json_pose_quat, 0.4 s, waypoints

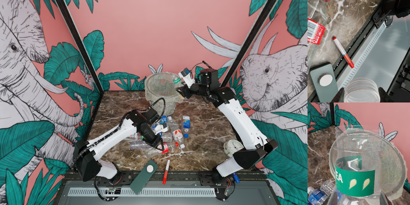R 392 -76 397, 67 59 -45, 71 -69 15, 51. L 113 41 204, -35 -54 -76, -52 -57 64, 39. Camera -134 71 877, 65 0 -76, 0 -100 0
{"right": {"position": [0.392, -0.076, 0.397], "rotation": [0.142, -0.767, -0.367, -0.507], "gripper": 0.051}, "left": {"position": [0.113, 0.041, 0.204], "rotation": [0.334, 0.882, -0.323, -0.076], "gripper": 0.039}}

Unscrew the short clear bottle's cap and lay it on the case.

{"right": {"position": [0.518, -0.013, 0.382], "rotation": [0.142, -0.801, -0.218, -0.539], "gripper": 0.009}, "left": {"position": [0.046, 0.096, 0.150], "rotation": [0.169, 0.841, -0.511, -0.063], "gripper": 0.000}}
